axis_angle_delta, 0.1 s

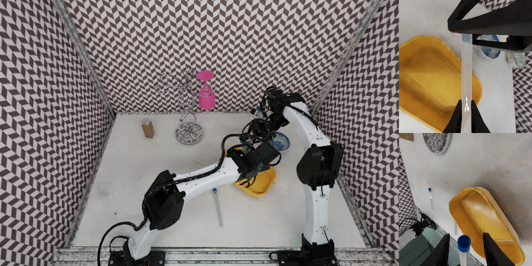R 422 -140 167, -7 56 -83, 16 -81 -56, 47. L 318 -144 163, 58 -34 -74, 5 -89 45, 12. Camera -111 68 878, 63 1 -78, 0 -100 -1

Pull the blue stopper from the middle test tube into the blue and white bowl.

right position: -0.2 -0.5 0.1; rotation: 0.37 0.85 -0.37 1.2; gripper: 4.8
left position: 0.1 0.0 -0.6; rotation: 0.56 0.14 -0.82 1.0; gripper: 0.0
